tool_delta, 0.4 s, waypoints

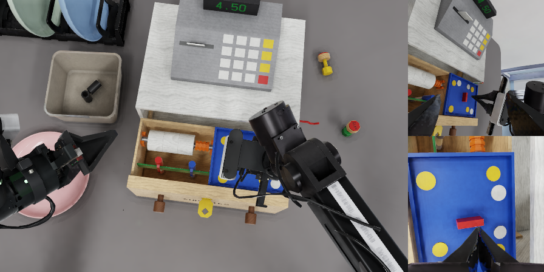R 114 737 172, -16 95 27, 19 -24 95, 0. L -143 568 151, 66 47 59, 55 -83 4, 62. Camera 907, 2 96 28, 100 -2 0

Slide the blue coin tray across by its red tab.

R486497510498506499500 L503502496501499500501
